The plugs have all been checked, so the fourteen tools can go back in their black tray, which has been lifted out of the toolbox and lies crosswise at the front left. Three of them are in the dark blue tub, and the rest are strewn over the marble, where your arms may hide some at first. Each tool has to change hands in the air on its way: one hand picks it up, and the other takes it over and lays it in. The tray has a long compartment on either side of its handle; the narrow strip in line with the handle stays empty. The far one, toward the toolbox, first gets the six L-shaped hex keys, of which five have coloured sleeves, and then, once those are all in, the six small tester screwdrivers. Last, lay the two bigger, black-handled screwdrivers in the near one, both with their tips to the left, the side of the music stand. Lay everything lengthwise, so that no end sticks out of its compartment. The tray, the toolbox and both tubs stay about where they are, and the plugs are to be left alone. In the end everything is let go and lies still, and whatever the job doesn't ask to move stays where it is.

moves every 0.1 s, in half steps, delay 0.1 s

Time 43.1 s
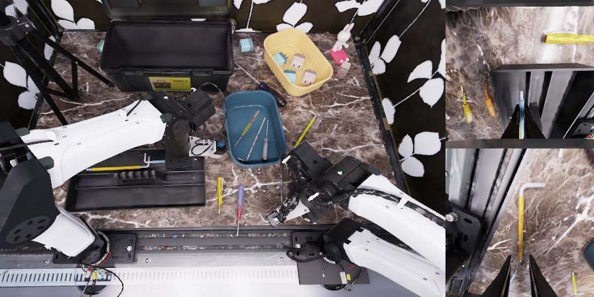C567 R558665280501600499450501587027 L479660308500600500505500400007

R494538511 L504572503
R491528515507500505500 L504560503
R491522513507500505500 L504544503
R494518511507500505500 L503530505
R495518507506500503500 L502524502
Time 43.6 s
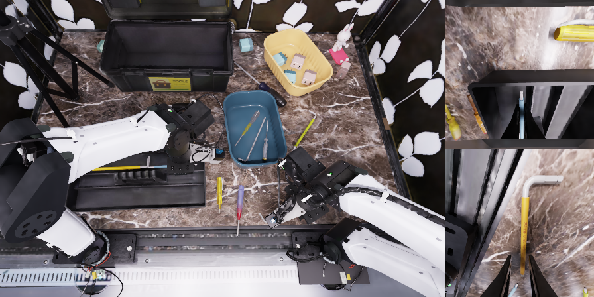C567 R559672279502600498450503586027 L479669307500600501505501400007

R495512507 L498522500
R494506509 L498520498
R494506509 L496518497495500505493
R494506509 L496518497495500505493
R494506509 L496518497495500505493
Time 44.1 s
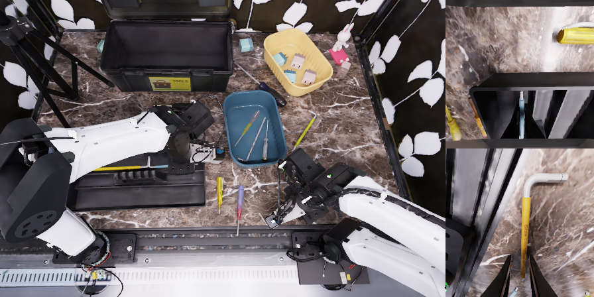C567 R559673279502600498450502586027 L480670308501600502505502400007

R494506509 L498512498
R494506509 L500504500
R494506509
R494506509504500503473 L502502502500500500514
R494506509504500503473 L502500502500500500509
